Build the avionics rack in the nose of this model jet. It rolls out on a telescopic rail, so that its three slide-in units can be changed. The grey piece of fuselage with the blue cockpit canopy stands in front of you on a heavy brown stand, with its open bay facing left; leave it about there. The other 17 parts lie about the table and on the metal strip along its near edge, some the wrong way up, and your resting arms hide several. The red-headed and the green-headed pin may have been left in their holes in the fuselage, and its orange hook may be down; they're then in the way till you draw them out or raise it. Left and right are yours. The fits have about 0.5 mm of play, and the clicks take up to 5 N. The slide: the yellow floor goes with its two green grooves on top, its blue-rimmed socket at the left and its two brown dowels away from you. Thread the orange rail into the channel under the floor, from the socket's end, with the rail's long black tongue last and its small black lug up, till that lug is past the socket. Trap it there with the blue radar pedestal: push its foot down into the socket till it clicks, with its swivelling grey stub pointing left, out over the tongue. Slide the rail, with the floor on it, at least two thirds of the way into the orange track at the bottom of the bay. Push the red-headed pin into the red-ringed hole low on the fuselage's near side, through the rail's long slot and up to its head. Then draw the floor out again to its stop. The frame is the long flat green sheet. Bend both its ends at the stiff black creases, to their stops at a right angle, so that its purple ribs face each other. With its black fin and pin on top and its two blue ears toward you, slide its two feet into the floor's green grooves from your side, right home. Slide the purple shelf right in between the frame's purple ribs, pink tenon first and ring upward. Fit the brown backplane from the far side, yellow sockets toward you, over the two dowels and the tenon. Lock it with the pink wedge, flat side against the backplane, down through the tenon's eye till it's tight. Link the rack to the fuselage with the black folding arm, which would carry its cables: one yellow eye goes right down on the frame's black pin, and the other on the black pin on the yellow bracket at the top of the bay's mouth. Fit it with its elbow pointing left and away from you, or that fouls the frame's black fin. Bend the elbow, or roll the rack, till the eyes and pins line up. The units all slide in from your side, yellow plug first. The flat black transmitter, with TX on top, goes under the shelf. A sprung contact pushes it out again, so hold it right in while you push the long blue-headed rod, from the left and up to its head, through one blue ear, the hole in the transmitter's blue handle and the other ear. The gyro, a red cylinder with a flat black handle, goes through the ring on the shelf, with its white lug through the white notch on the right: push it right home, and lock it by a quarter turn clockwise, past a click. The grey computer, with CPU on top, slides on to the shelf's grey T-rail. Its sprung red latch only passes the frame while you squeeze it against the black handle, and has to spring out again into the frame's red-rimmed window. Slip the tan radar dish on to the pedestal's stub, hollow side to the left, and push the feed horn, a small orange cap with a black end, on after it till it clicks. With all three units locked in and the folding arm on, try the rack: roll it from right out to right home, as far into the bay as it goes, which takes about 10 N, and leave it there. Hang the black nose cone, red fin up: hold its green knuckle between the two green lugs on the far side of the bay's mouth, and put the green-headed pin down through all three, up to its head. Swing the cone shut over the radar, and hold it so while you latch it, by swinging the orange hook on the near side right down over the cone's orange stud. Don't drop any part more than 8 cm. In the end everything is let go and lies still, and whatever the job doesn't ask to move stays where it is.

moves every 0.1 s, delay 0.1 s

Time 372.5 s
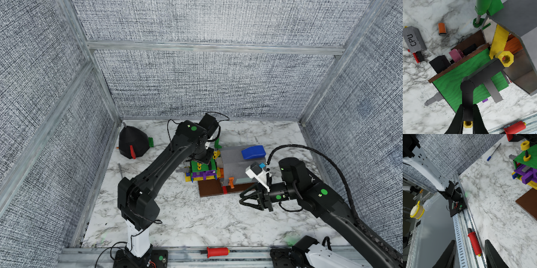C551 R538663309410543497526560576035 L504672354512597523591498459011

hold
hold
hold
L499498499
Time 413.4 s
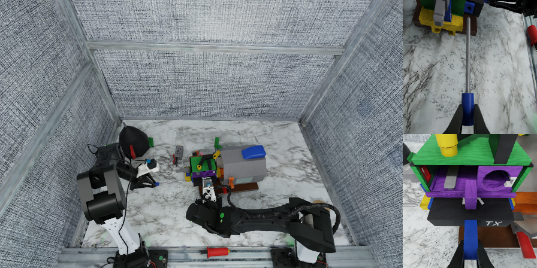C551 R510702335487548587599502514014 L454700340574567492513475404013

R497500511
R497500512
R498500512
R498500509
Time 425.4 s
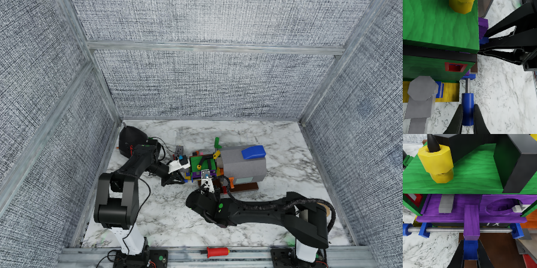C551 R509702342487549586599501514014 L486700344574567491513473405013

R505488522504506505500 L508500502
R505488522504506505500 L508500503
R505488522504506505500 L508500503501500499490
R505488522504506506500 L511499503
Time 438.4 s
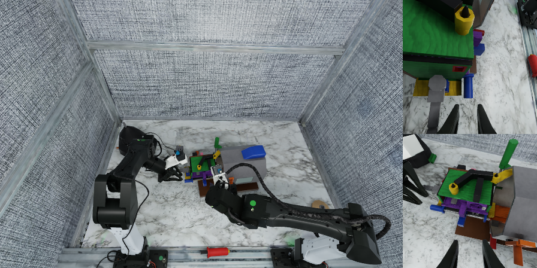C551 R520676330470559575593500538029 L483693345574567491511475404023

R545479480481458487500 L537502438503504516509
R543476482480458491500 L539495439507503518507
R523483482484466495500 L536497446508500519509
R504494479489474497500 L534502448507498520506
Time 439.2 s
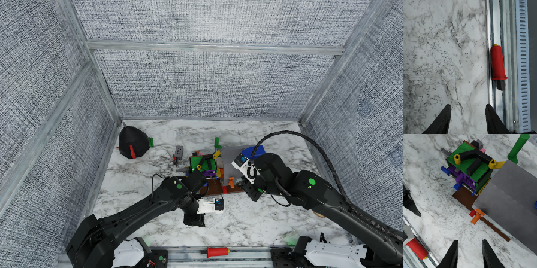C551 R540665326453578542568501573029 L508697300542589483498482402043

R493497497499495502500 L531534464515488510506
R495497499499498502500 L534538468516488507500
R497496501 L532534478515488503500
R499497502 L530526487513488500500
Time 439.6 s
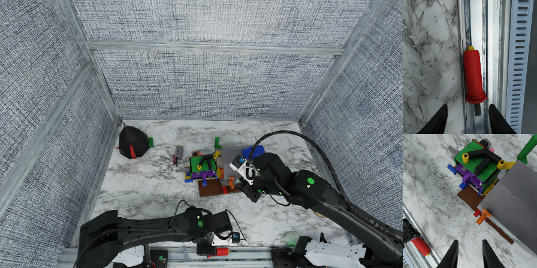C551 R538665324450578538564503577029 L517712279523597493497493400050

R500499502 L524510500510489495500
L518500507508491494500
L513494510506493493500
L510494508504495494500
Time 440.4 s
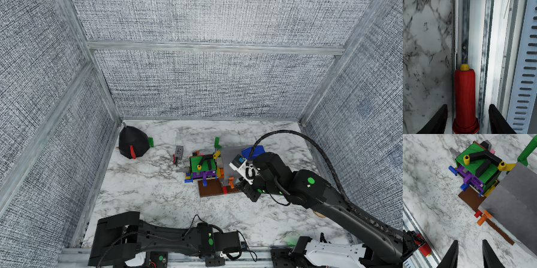C551 R538665324450578538564503577029 L521715279525597503506501400050

L503496502
L501497501
L500498500
hold
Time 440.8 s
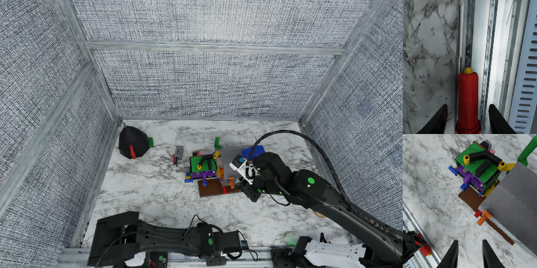C551 R538665324450578538564504577029 L523714279527596504508502400050

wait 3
L500503499
L501505499
L502508500
L504509500
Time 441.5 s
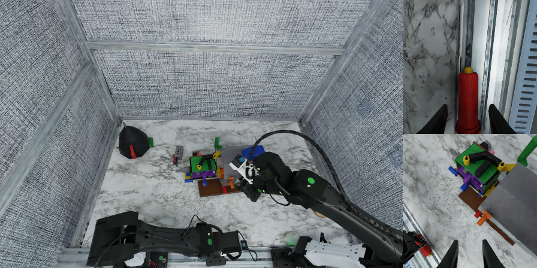C551 R538664324450578538564504577029 L522715279528596504508502400050

L504511500
L503513500
L502515500
L503515500
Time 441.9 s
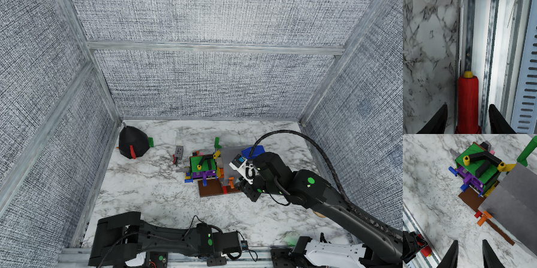C551 R538664324450578538564504577029 L523716280529596504508502400050

L503514500
L503514500
L503514500
L503514500
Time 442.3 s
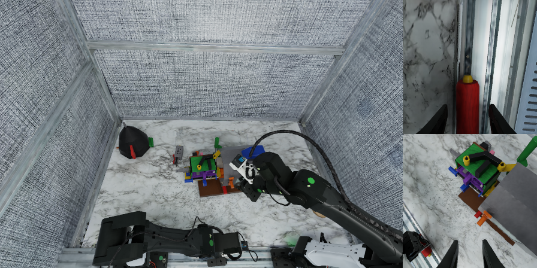C551 R538664324450578538564504577029 L524719280529596504508502400050

L502512500
L501509500
L501507500500500502460
L500507500500500502460
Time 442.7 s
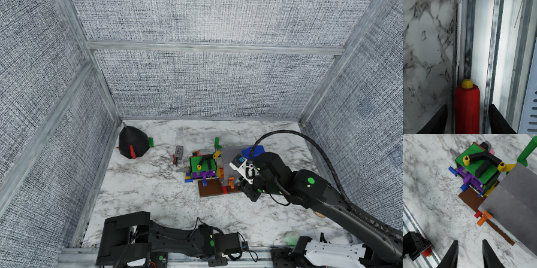C551 R538664324450578538564504577029 L525721280529596504508502400031

L500507500499500502469
L500506500499500502474
L500506500499501502474
L500506499499501502474
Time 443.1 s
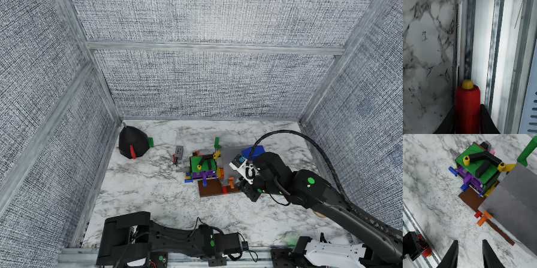C551 R538664324450578538564504577029 L525721280529596505508502400027

L500506499
L500506499
L500506499
L500506499
L500506499
L500506499
L500506499
L500506499
L500497499
L499488499
L495476507497492498490
L492463516496483493490
L488455527493472486490
L484453533492464482490
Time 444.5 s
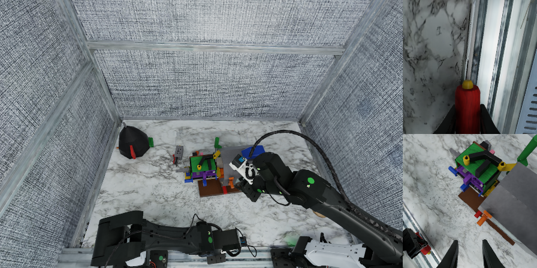C551 R538665324450578538564504577029 L523715283531595506517501401027

L478461534490460482490
L476467533488459482490
L478467533488459481490
L479466534488459480490
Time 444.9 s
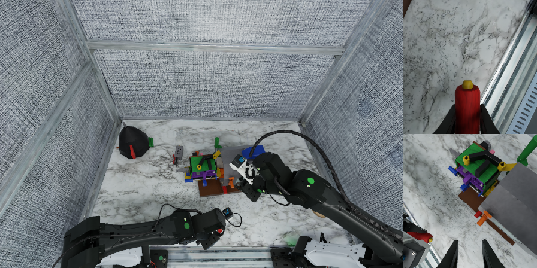C551 R538665324450578538564504577029 L517702295545588516553488416027

L481464534488459480490
L480465534488459479490
R478499491513498500500 L480465534488460479490
R457498482526497499500 L481462535489459478490
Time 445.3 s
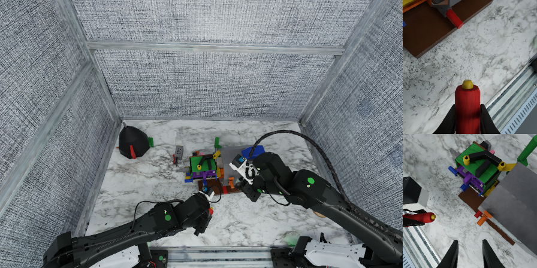C551 R538665324450577539564503577029 L510693306552580531579468448027

R443495475537496499500 L482459537489459477490
R445485483544501503500 L483454539491459476490
R459480491548507506500 L483450541493458475490
R470479490549509508500 L482449541493457476490
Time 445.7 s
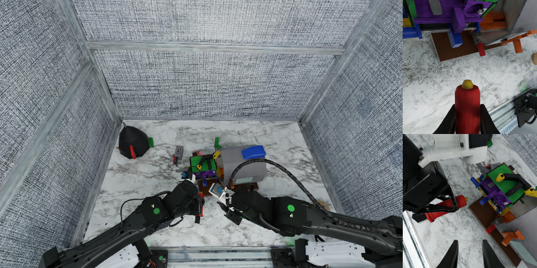C551 R518670309445563555550472582029 L502683319550573546584447494027

R484476489547510509500 L480450541493457476490
R491471488545510510500 L479451542493456476490
R495471493541511511500 L485466529495469483490
R496474496538511511500 L491478516498481489490
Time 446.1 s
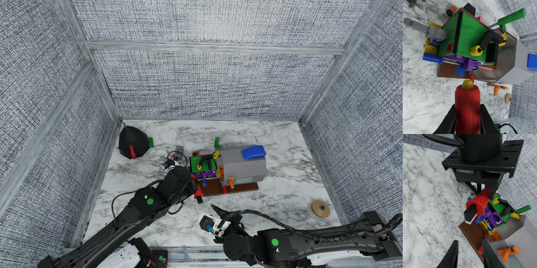C551 R513671303442536573550444566029 L498672329543568559569433527027

R492483523531511510500 L496487506500491494490
R488489544524511511500 L498488504501495496490
R491484539516508511500 L499487504502497497490
R496477523510504511500 L500487504503498497490
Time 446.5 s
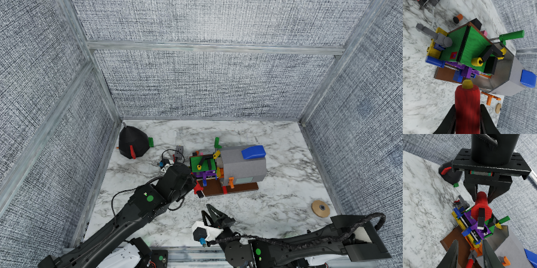C551 R509675309447511584554428544029 L496671331539568562563431536027

R498472503505500510500 L500487504503499498490
R498478498503499508500 L500491503503499498490
R499486499502499505500 L500493502
R499488499501500504500 L500496501
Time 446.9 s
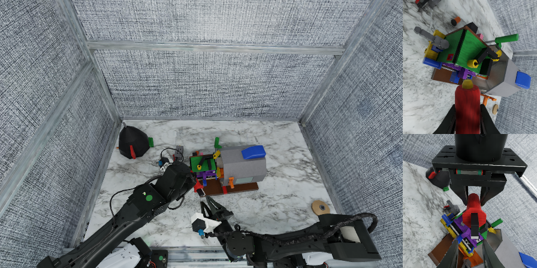C551 R508672313449503586560429538029 L496669332539567563561430536027

R500491499 L500497500
R500494499 L501497500
R500495499 L501497500
R500496499
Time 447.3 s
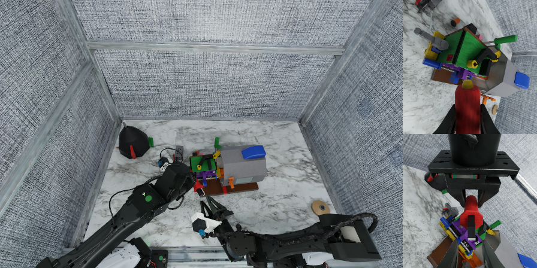C551 R508670313448501586561430538029 L496668332540566564561429536027

R500497500
R500497500
R500498500
hold
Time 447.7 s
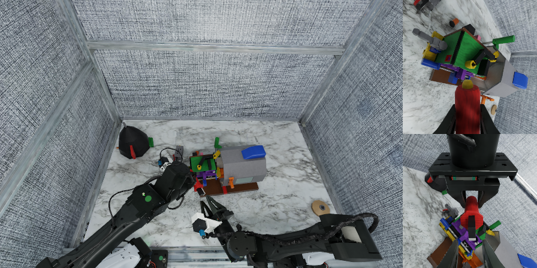C551 R508669313448501586561431538029 L496668332540565564560428535027

hold
hold
hold
hold
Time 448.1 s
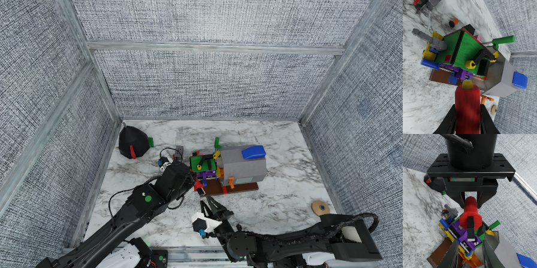C551 R508669313449501586562431538029 L496668332540565564560428535027

R498501504500500499500
R496501508501500498500
R494501511502500497500
R492503513502500495500
R492505514502500495500
R491508512501499495500
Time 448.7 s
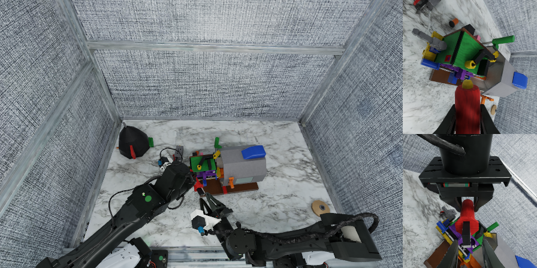C551 R507667315450500587563431536029 L496668332540565564560428535027

R492510510501498495500
R492510510501498495500
R491509510501499495500
R491508510501499496500
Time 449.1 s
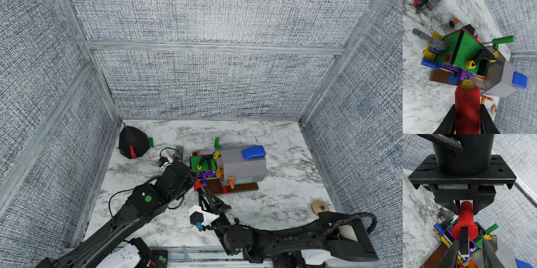C551 R506667318450500587562430536029 L496668332540565564560428535027

R492508507501499496500
R495509505500498496500
R496509504500498496471
R496508504500499496471
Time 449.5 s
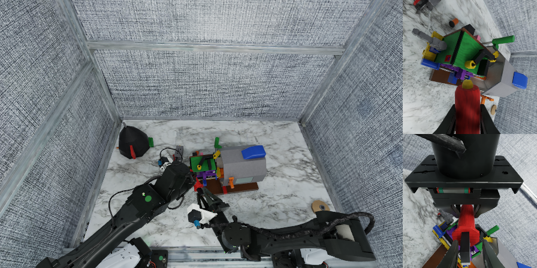C551 R505667318449500586561430536020 L496668332540565565560428535027

R498507504500500497489 L499502500
R499506505500500499491 L499503499
R499506505500500499491 L499502499
R499505504500500499491 L500502499
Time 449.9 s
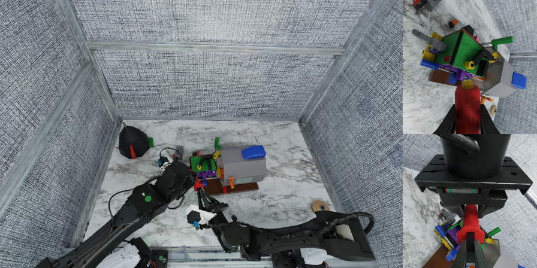C551 R504668318448501585559428537010 L496668332539565565560428535027

R500504503 L501501499
R501503503 L503500498
R502503503 L503500498
R502502502 L503500498
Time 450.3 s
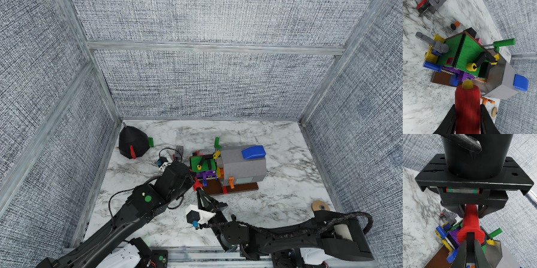C551 R503668319447501585559429537010 L495668333538565566560429536027

R502502502 L502500499
R502502502 L502500499
R502502502 L502500499
R502502502 L502500499
R502502502 L502500499
R502502501 L502500499
R502502501 L502500499
R502502501 L502499499
R502502501
R502502501 L502499499
R502502501 L502499499
R502502501 L502499499
R502501501
R502502501 L501500499
R502502501 L500501500500500500490
R502502501
R502501501
R502501501 L500501500500500500517
R502501501 L500501500500500500517
R502501501 L500501500500500500515
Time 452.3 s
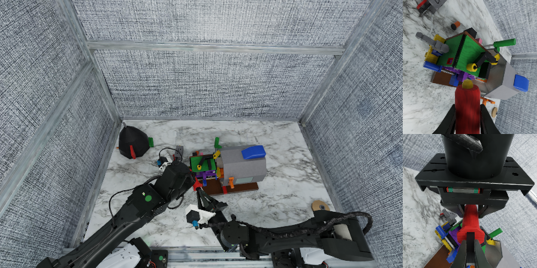C551 R504669320449501586559428536010 L496668332540566564560429536035

R496498493 L496500503501498502500
R492496489500495502491 L494500504502497503500
R493496491500495502491 L494500504502496503500
R493496492500495502491 L490494498502496503500
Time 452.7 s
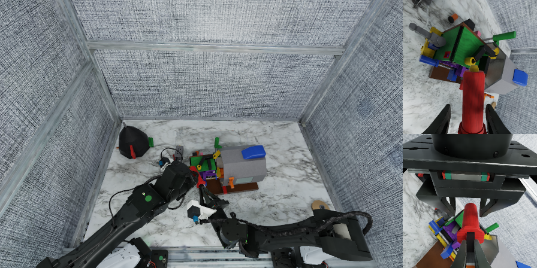C551 R506670322453502588559427534010 L497668331542566563560428535042

R494496493500496502491 L487487491501497502500
R496496496500497502491 L484481484
R498496497 L483476480
R499496499 L487483486
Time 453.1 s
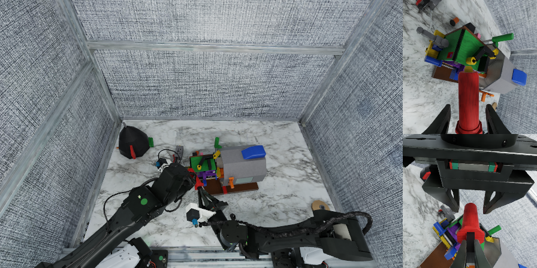C551 R504670320450502586558427536010 L495665329541565564561428534042

R500496500 L490493492499497502500
R501496500 L492501497498497502500
R501496500 L495501499498497502500
R501497500 L496500500498497501500
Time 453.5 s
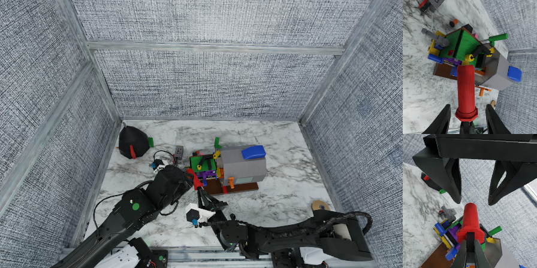C551 R504670320449502586558427536010 L493662326541565565561428534042

R501497500 L496499500498497501500
R501497500 L497498500
R501498500 L498498500
hold
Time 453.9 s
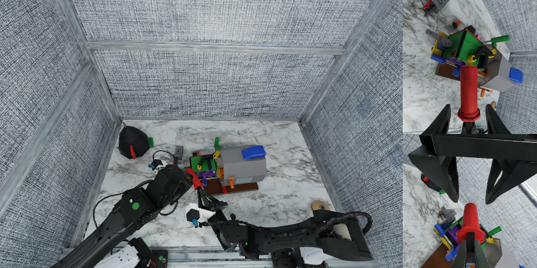C551 R504670320449502586559428536010 L492662326539566565561429536042

hold
hold
hold
hold
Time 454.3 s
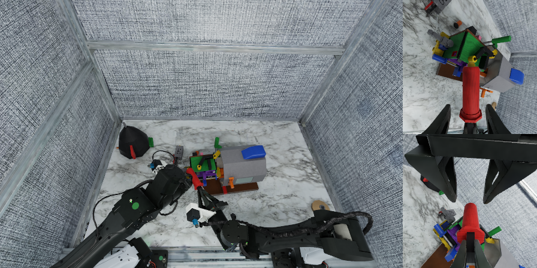C551 R504669320449502586559428536010 L492662326538566565561429537042

hold
R516510490504504491491
R532519480508509482491
R546527473511512473491
R551528474513516469491
R545530487513520465491
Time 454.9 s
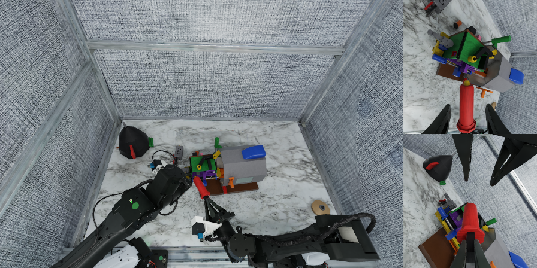C551 R512675312452503588548417530010 L492662326538566565561429537042

R538533497514524462491
R516539518512527459491
R498547533511528456491
R492532528507521467491
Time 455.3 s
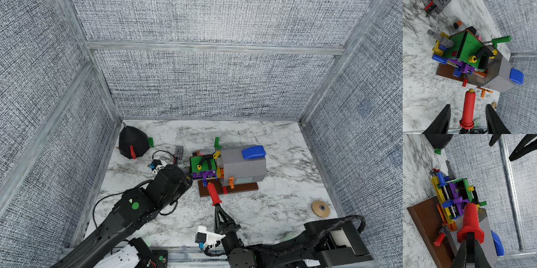C551 R520685311470504595523403511010 L492662326538566565561429537042

R498515519505514480491
R505502507503507489491
R504502503502505492491
R504505503501504492491
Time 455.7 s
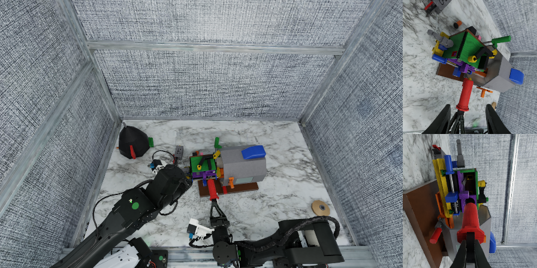C551 R519689316483504599508400505010 L492662326538566565561429537042

R503507503501503492491
R502507502501502493491
R500506501500501495491
R500503501
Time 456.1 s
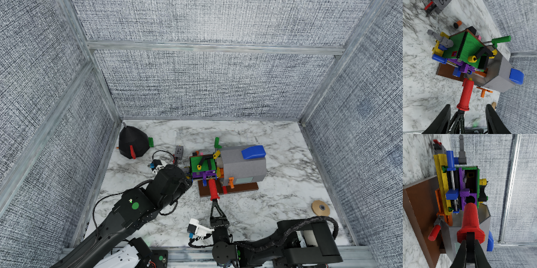C551 R519690316485504599502400504010 L492662326538566565561429537042

hold
hold
hold
hold
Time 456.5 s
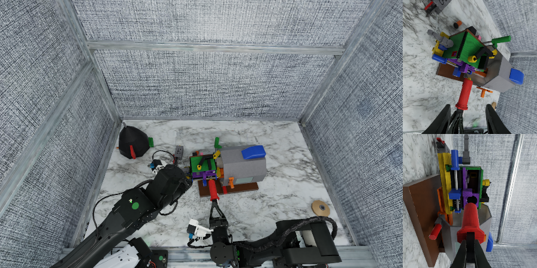C551 R519691316486504599499400504010 L492662326538566565561429537042

R500498500
R500497500
R500497500
R500497500
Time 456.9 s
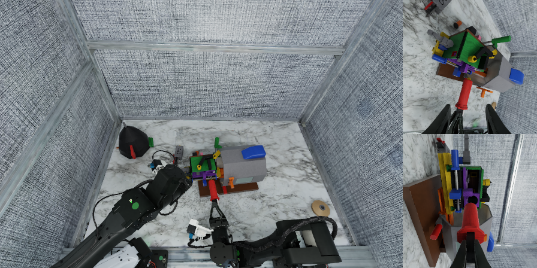C551 R519691316486504599500400504010 L492662326538566565561429537042

R500498500
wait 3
R499500503
R499500506
R499500509
